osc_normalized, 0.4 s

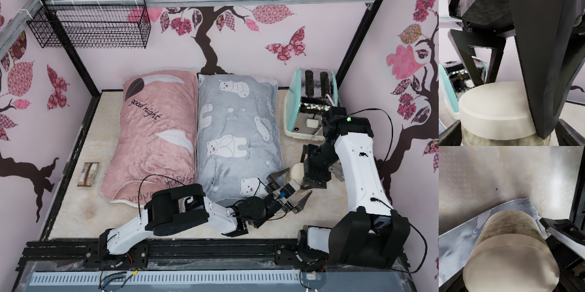R 190 -291 177, 5 22 -97, -98 18 -1, 81. L 182 -276 143, 59 -79 16, -77 -61 -18, 93. Camera -175 -39 869, 57 1 -82, -1 -100 -2

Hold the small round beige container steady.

[0.000, 0.000, 0.000, 0.000, 0.000, 0.000, 0.12, 0.002, -0.004, 0.003, 0.002, -0.003, -0.003, -1.00]
